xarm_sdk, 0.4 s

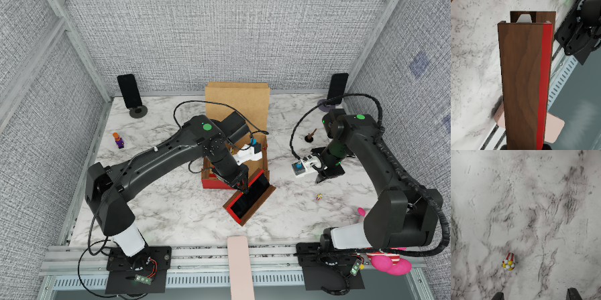R 216 -270 145, -5 16 -99, 97 25 -1, 39. L 149 -25 208, -29 -47 -83, -66 -53 53, 18. Camera -144 30 856, 55 -1 -84, -2 -100 0
right.set_servo_cartesian([215.9, -270.4, 145.3, -179.5, -9.5, 104.5])
right.set_gripper_position(337)
left.set_servo_cartesian([148.7, -25.3, 207.7, 147.6, -8.9, -45.8])
left.set_gripper_position(159)

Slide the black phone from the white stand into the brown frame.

right.set_servo_cartesian([215.9, -270.1, 145.0, -179.5, -9.5, 104.5])
right.set_gripper_position(346)
left.set_servo_cartesian([150.4, -44.0, 158.4, 166.3, -6.0, -59.8])
left.set_gripper_position(0)
